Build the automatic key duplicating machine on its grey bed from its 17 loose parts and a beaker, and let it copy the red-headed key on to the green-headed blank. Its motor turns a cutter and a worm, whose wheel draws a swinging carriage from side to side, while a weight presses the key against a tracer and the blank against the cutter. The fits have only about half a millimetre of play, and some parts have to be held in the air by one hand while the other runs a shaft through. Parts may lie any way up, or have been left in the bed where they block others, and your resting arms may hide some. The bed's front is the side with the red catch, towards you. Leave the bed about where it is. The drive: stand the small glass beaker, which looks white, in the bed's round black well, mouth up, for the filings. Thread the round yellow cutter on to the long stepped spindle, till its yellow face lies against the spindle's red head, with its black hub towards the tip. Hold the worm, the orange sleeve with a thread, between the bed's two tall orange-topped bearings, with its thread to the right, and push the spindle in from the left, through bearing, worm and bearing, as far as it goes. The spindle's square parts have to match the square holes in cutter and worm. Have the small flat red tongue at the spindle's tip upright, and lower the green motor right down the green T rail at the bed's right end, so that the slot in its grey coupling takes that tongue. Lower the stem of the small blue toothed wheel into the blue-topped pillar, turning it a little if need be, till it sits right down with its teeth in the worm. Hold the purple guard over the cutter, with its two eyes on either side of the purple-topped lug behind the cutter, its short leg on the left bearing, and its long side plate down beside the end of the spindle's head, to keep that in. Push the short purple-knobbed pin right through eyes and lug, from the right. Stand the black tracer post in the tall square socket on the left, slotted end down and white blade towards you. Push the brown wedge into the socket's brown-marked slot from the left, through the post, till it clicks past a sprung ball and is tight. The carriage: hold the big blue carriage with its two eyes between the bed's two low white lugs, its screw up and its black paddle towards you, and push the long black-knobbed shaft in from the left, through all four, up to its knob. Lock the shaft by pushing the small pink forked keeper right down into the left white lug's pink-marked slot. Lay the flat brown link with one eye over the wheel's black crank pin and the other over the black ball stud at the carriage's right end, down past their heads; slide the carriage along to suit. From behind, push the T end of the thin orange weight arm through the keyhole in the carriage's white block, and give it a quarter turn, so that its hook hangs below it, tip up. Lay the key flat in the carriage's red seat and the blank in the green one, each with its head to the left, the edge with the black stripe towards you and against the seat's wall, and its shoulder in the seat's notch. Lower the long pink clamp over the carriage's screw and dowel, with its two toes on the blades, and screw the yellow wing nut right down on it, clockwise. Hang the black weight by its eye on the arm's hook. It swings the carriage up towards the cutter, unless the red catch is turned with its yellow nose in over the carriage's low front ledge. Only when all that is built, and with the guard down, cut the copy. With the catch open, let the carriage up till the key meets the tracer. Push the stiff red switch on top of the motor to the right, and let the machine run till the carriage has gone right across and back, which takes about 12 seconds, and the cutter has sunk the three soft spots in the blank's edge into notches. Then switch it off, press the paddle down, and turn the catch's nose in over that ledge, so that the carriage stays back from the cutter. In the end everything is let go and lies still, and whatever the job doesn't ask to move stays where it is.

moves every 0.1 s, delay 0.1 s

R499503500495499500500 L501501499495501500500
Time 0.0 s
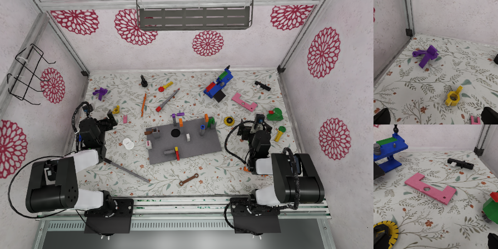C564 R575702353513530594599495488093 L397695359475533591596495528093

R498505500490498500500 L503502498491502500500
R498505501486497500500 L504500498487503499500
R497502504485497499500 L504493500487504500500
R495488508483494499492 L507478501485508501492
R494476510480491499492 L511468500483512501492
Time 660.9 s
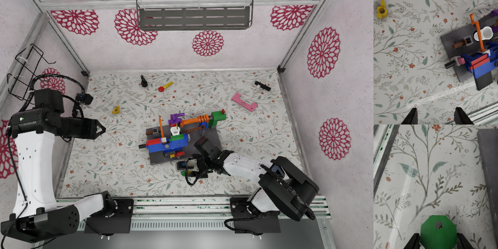C564 R496717295433573488482500598033 L419661322529589535595477479038

R495502495499498504490
R495500495499498504490
R494499496499498504490
R495498496499498504490
R495498496499498504490
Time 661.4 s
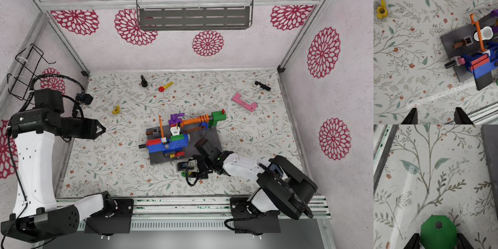C564 R496719295433573488482500598033 L419661322529589535595477479038

R496498496499499504490
R497499497499499503490
R498500498
hold
hold
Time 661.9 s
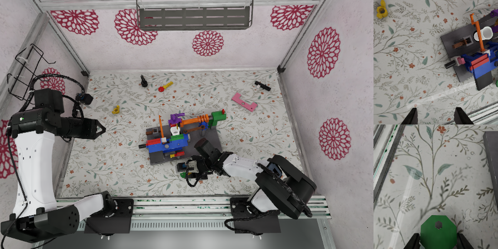C564 R495718294431571486480500598033 L419661322529589535595477479038

hold
hold
hold
R500506501501500500490
R499510501502499501490
R498512502
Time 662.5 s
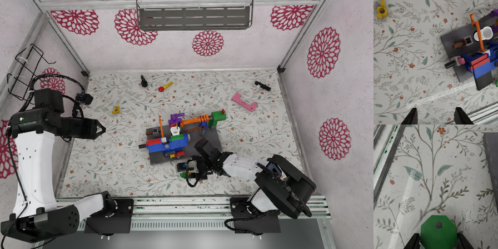C564 R495719294430570486480500598033 L419661322529589535595477479038

R497509503503499502490
R497506504503499502490
R498505503503499501490
R500506501
R501507500501499500490
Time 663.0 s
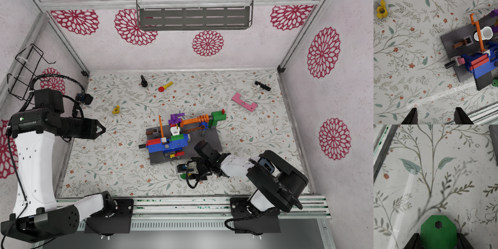C564 R495723293430570486480500598033 L419661322529589535595477479038

R501505500
R500503501
hold
hold
hold
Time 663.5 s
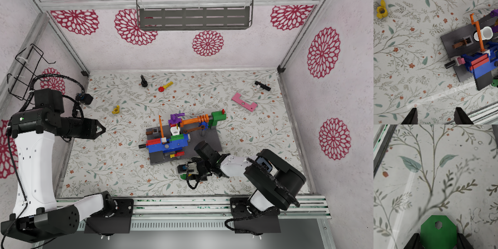C564 R495724293430570486480500598033 L419661322529589535595477479038

hold
hold
hold
hold
hold
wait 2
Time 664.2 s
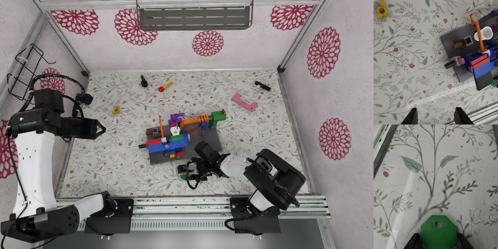C564 R495724293430570485479500598033 L419661322529589535595477479038

hold
R501501501500501499516
R501501501500501499516
R501501501500501499514
hold
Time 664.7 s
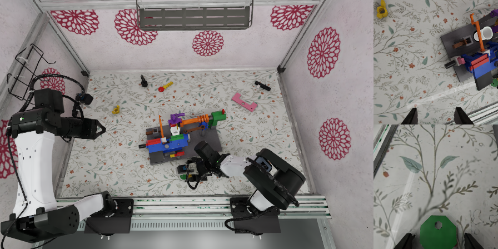C564 R495724293430570485479499598048 L419661322529589535595477479038

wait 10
R512496497498499497500
R522492493496497496500
R531483497495500495500 L502489504501501501500
R533473502494502497500 L504478508501502502500
R525467513495506499500 L512472515502506503500
